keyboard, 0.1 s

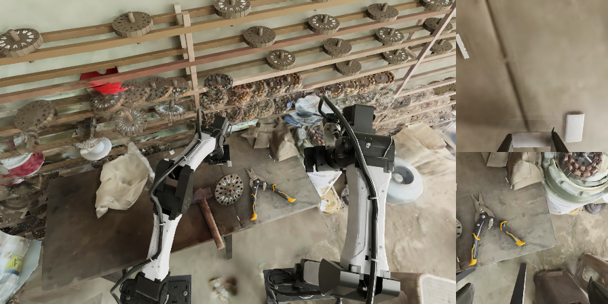R 257 605 389, -1 88 47, 100 -2 5, 92. L -50 888 573, 9 97 22, 99 -10 6, 29. Camera 912, -1 82 57, 100 2 0

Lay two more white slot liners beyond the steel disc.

L> x5
